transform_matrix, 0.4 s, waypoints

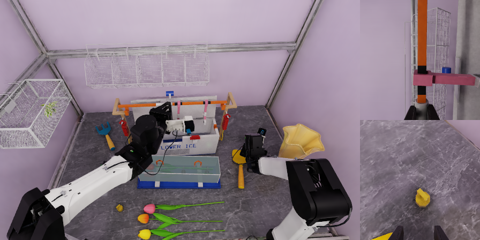R 410 -362 52, 66 -40 -64, -51 -86 0, 35. L 425 32 344, 95 -32 1, 1 -1 -100, 14. Camera -62 11 809, 67 -3 -74, -5 -100 -1
right matrix: 0.544 -0.515 0.662 0.410 -0.329 -0.857 -0.396 -0.362 0.772 -0.002 -0.636 0.052; gripper: 0.035
left matrix: -0.324 0.006 0.946 0.425 -0.946 -0.006 -0.324 0.032 0.003 -1.000 0.007 0.344; gripper: 0.014

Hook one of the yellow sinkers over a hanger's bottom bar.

right matrix: 0.545 -0.521 0.656 0.415 -0.332 -0.853 -0.402 -0.369 0.770 0.001 -0.639 0.042; gripper: 0.036
left matrix: -0.339 0.001 0.941 0.422 -0.941 0.000 -0.339 0.027 0.000 -1.000 0.001 0.346; gripper: 0.000
